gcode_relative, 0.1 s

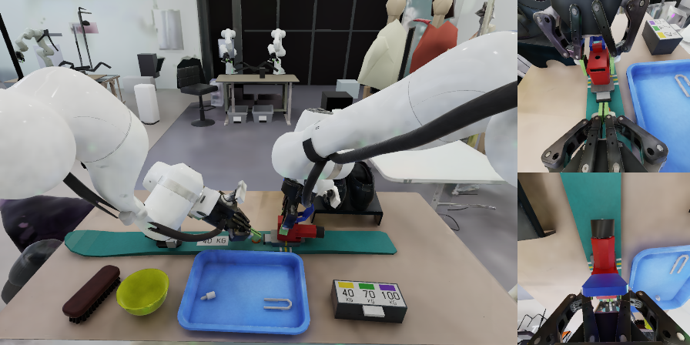R 555 -64 69, 1 21 -98, -100 6 0, 45. L 551 16 33, 2 -79 -61, -100 -2 0, 0. Camera -99 1 590, 88 1 -47, 1 -100 0

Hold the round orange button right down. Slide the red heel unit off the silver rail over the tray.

T1 G91 G1 X0.0 Y-5.8 Z0.0 A0.0 B0.0 C0.0 S4.6
T2 G91 G1 X0.0 Y0.0 Z0.0 A0.0 B0.0 C0.0 S0.2
